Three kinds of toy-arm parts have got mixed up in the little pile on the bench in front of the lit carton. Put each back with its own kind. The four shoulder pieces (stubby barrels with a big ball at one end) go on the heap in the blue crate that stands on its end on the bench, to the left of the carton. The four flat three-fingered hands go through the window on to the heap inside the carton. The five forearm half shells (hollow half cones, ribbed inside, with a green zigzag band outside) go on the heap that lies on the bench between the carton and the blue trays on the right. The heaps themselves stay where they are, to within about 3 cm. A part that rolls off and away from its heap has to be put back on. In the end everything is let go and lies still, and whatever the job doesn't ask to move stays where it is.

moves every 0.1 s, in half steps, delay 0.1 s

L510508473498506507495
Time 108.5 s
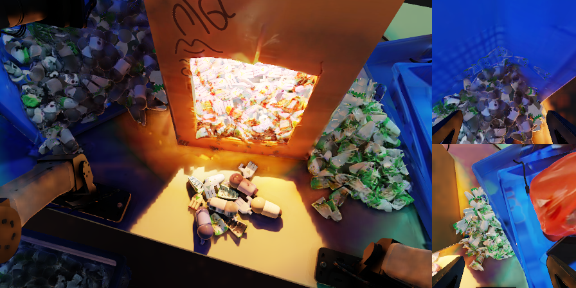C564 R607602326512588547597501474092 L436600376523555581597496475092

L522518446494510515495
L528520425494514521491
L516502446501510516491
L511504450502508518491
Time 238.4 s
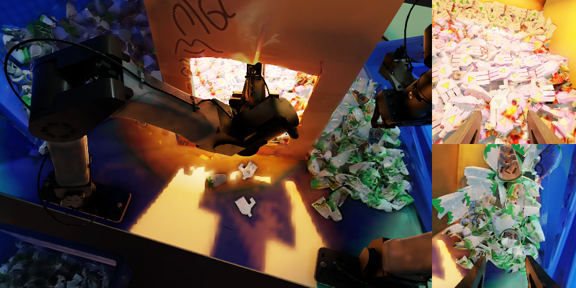C564 R590648334496599513599503511045 L527651360526541588596479481051

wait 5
L505470490501502496500
L508442480501502491500
L511428477501502489500
R490496472501488497500 L499426460500502487500
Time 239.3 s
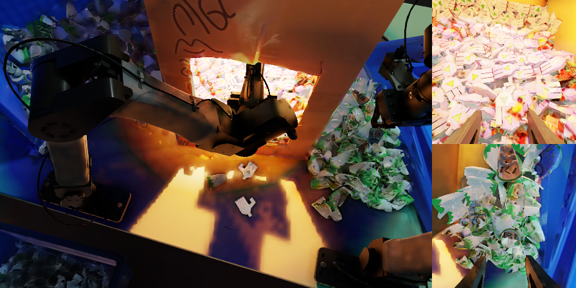C564 R590648334496599513599503511045 L525652359524543587597484481051

R481492443501478497500 L487436443499502485500
R477490423503470497500 L476452434497500486500
R473492420503466497500 L462472430495498491500
R469498420501464497500 L452486432492496494500
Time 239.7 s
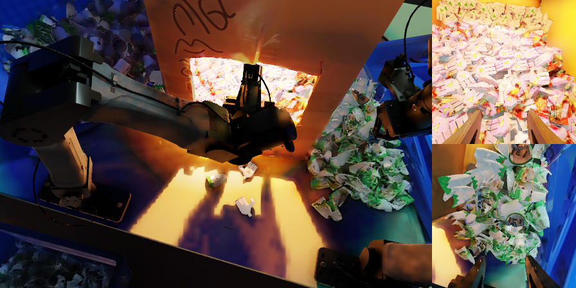C564 R588645326496599515598501519045 L522647351525545586597486479051

R466500418499462498500 L449488430491496492500
R462500424501460497500 L450484432488496489500
R459500429501458497500 L448482433488496489500
R458502430499460496500 L448484433486496490500
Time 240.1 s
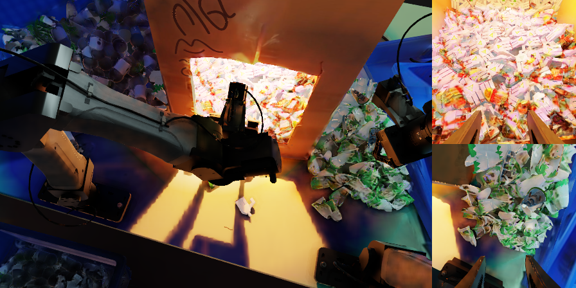C564 R584643314495598517594499535045 L512649340521551583598494479051

R452502438499460496500 L445486436484496491500
R450502445499462496500 L441488437480496490500
R451504449498464494500 L438490441478496491500
R447506456496466493500 L435490446476496491500
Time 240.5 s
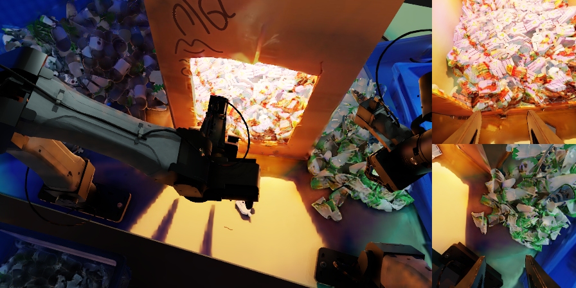C564 R576641305493598517584496554045 L501649331518557580598498479051

R444506466495468491500 L430492449474498492500
R445506474494472489500 L425494453471498495500
R444502483494476489500 L422496461470500498500
R442498492496478489500 L421498465466500499500
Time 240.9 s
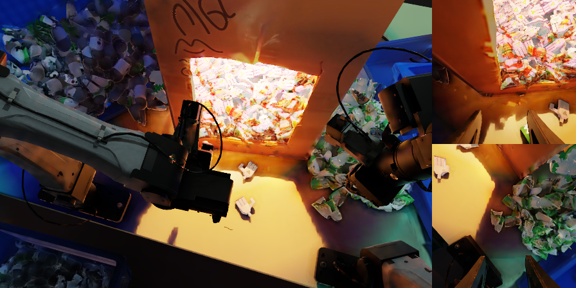C564 R565640299491599515570495572045 L488648325516566574598499479051

R439494499496480489500 L418500468466502501500
R433490508498478488500 L416500477463502504500
R428490511499478490500 L415502484462504506500
R433492514499478490500 L421502491463506508500
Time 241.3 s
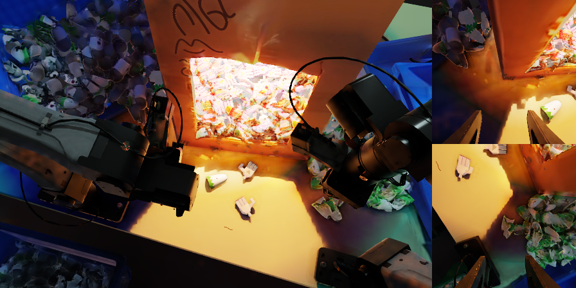C564 R553640298494599510556495583045 L474647322515576563598498480051

R428492518499476492500 L428504499466508511500
R422492520501474491500 L436504504466512513500
R426494518501474491500 L443504506469514515500
R423496522500474494500 L451504506471518514500
